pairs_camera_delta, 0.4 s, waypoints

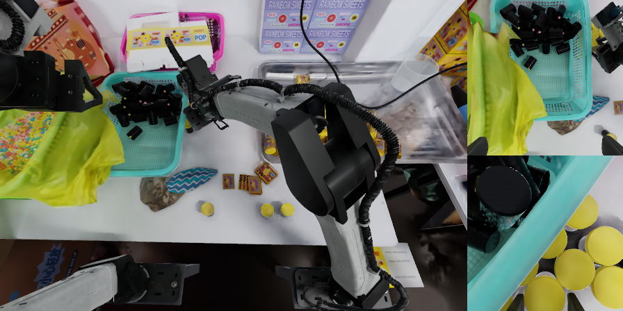R -105 -121 634, -34 -1 94, 78 -57 27, 37. L -269 -93 330, 3 -3 100, 100 1 -3, 94. Camera 554, -2 -44 -90

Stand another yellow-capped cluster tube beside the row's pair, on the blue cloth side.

R: position x=-3 y=-1 z=+3 rotation rx=+0.1 ry=-0.1 rz=-0.1 | L: position x=+0 y=+0 z=+0
